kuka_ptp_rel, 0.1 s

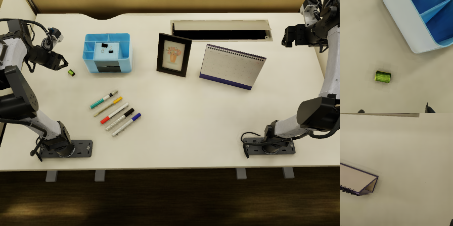R joints -12 78 99 -85 -5 -12, 277 -444 299, 46 -1 -89, 2 -100 2, 92. L joints 18 87 65 -52 25 42, 328 432 126, 38 -32 -87, -48 -87 10, 52. Camera -303 12 972, 42 -2 -91, -2 -100 1

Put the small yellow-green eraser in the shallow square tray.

L: PTP_REL {A1 2.43, A2 0.86, A3 -0.37, A4 -0.27, A5 1.62, A6 4.53}
L: GRIP(52.1)
